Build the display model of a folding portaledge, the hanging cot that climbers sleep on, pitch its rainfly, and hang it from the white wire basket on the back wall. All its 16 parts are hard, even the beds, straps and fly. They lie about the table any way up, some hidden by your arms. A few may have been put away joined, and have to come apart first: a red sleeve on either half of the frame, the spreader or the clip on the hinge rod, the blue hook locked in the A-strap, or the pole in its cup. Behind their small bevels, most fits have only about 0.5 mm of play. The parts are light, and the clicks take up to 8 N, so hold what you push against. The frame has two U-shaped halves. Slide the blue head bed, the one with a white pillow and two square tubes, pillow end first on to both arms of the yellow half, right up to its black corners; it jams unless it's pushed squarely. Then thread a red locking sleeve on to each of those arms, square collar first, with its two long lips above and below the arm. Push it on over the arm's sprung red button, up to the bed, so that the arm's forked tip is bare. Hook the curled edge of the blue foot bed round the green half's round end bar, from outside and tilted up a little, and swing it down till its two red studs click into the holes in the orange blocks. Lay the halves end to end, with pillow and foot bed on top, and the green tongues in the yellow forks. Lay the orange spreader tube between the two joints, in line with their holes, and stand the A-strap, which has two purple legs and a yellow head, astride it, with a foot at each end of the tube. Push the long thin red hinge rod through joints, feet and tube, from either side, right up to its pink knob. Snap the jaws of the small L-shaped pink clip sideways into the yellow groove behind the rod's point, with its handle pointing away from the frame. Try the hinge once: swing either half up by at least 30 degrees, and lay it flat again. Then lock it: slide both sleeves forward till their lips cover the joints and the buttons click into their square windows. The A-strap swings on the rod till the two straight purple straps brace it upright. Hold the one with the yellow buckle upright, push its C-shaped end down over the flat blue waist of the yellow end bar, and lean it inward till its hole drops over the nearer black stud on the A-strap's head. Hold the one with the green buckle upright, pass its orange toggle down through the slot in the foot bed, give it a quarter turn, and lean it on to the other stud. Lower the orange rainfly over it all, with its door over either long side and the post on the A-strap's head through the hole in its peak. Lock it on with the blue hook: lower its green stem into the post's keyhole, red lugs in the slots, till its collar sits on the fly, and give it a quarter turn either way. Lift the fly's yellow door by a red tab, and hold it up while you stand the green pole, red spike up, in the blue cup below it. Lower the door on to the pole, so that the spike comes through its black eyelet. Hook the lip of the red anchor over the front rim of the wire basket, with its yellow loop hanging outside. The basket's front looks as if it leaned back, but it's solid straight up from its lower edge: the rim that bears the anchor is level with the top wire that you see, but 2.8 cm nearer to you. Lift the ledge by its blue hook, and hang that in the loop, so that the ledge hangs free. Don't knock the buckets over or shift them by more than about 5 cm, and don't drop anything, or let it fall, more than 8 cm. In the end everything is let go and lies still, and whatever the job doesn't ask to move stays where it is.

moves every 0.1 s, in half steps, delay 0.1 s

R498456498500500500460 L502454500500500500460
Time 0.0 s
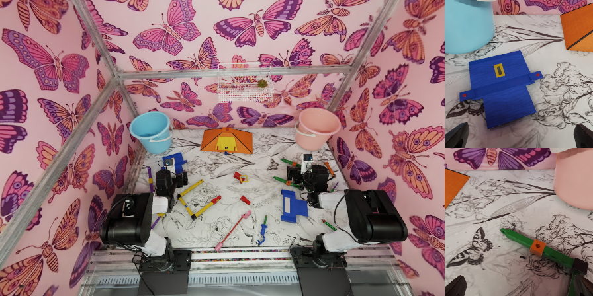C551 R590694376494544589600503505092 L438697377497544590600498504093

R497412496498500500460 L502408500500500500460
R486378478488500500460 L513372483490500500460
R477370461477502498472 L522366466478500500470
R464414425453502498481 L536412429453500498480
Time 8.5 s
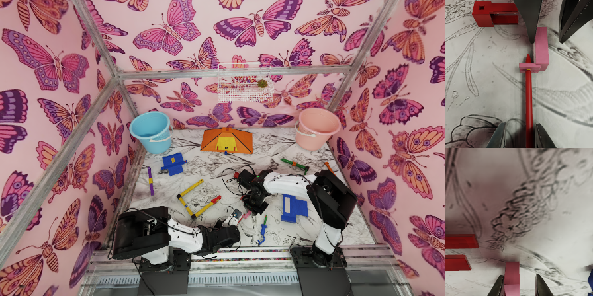C551 R530712326487598484574499432025 L511714313546569556577500436025

R488508502 L525494506499502494500
R490506502 L521494504497502494500
R492506499 L519494503
R494506499 L517496503
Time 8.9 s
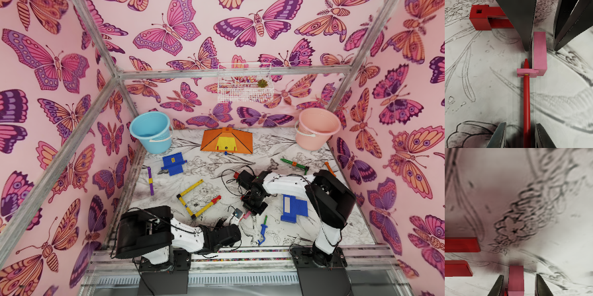C551 R529713326486598485574501433025 L512714314547568556577500436025

R498504500 L517496503
L515496503
L508498501
hold
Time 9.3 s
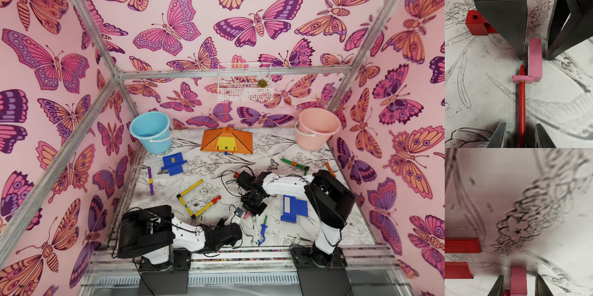C551 R528714326485598486574502433025 L514713314548568555576498436025

hold
hold
hold
R500500500500500500476 L498502502500500500476
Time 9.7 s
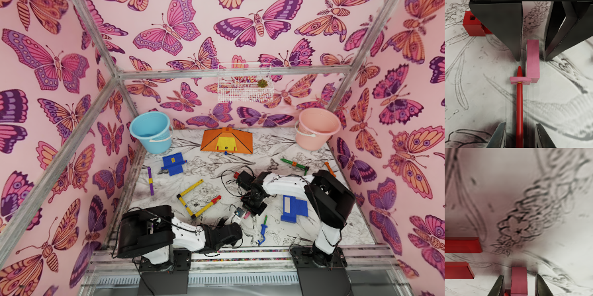C551 R528714326485598486574502433025 L514713314549568554576497435025

R500500500500500500476 L498502500500500500476
R500500500500500498490 L498500500500500500491
R502500500498500498490
R502500500498500498490
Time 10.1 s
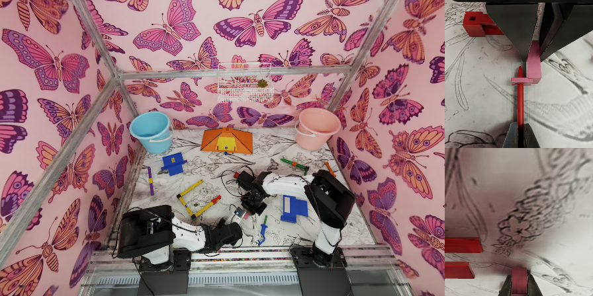C551 R528714327485598486574502433011 L514713314549568554576497435005

hold
hold
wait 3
R503500495 L500500498
R506498491 L503500495
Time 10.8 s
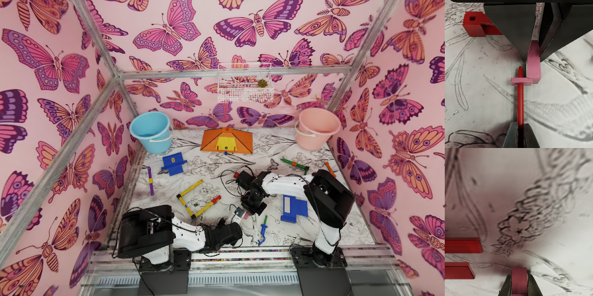C551 R528714327485598485574501433012 L514713314549568554576497435005

R514500487497500496490 L500500498
R517500483495500495490 L498502500502500502496
R523500480495500495490 L494502503
R526500475493500493490 L494502501503498504496
R526500475493500493490 L494502501
R526500475495500495490 L496502501
R528498475 L500500498500498500496
R528498475498500498490
R526498475500500500490 L500500498500500500496
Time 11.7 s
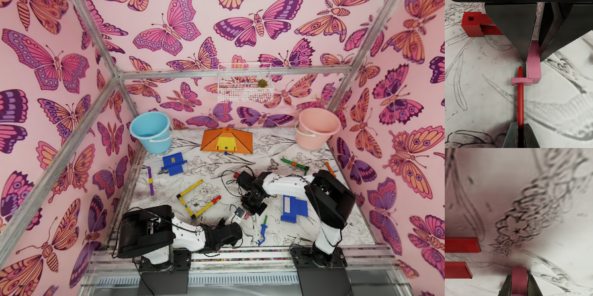C551 R529714326485598486574502433012 L515713314550568554576497435005

R524498477
R521498480
R519498482 L496502503
R521498482497500494490 L496502503
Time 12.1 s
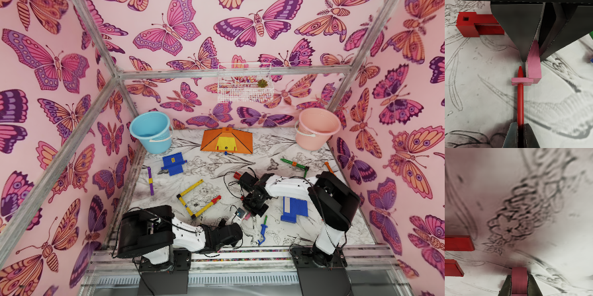C551 R529714325483598487574504433012 L515713313551568553575496434005

R520498484497500494490 L496502503
R520498484495500495490 L494502503
R514498487 L494502503
R505498495 L498502502
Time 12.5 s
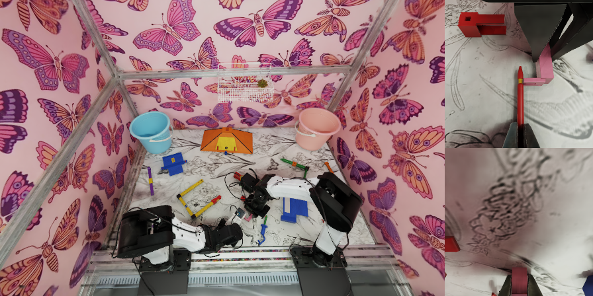C551 R531714323485598485574501433012 L515713313550568554575497434005

R498498502
R495498507
R493498507
R493498505
R493498505
R493498507
R493498507
R493498505
R493498505
R495498505
R495498507
R495498507
R495498505
R495498505
R495498505
R495498505
R495498505
R494498503 L509490503501500496516
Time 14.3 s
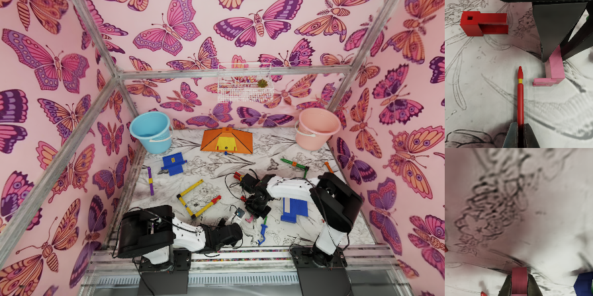C551 R532714322486598484574500433012 L515714314549568554576497434005

R496498503 L515482505504500491516
R496498503 L515482505504500491513
L513482504503500491500
L509486503503500495500
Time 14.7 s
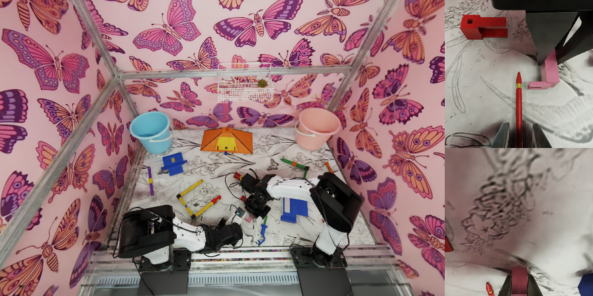C551 R532714323485598485574501433012 L515713314550567554576496435020

L507488503
L499482492
L491476481502502498500
L470462467498500502500
R504500497 L449456454497498505500
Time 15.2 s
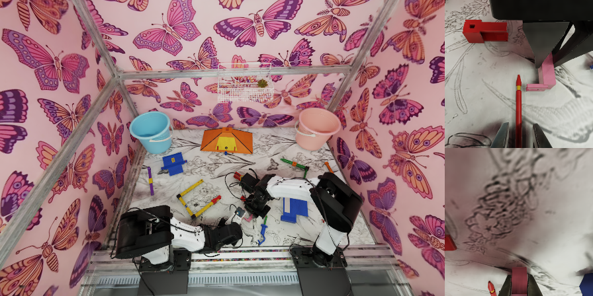C551 R531714323484598485574501433012 L515711314552566555575495435020

R504500497 L426472473488482510500
R504500497 L406494497480468514500
R504500497 L400516518475456519500
L403514527472452515500
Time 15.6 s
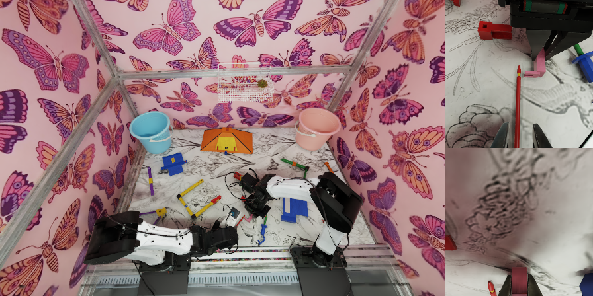C551 R531714323484598485574501433012 L509703310549568554579491440020

L414508528473452511500
L423500526472452505500
L429498521470454503500
L430498519470456503500
